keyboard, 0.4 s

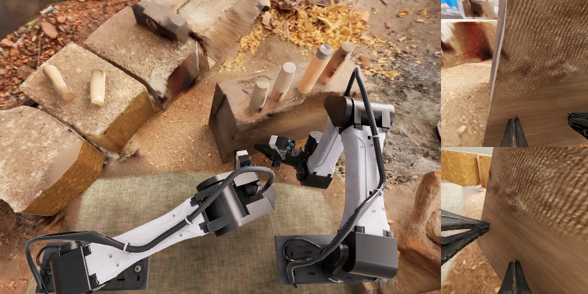R 134 727 286, -91 16 37, 36 -9 93, 0. L 61 720 260, -17 12 98, 98 -1 18, 0. Camera 784, 1 93 37, 100 -1 0

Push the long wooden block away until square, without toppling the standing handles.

R> f17 s1 k6 e3 l1 L> d2 f31 s5 k4 e2 j1
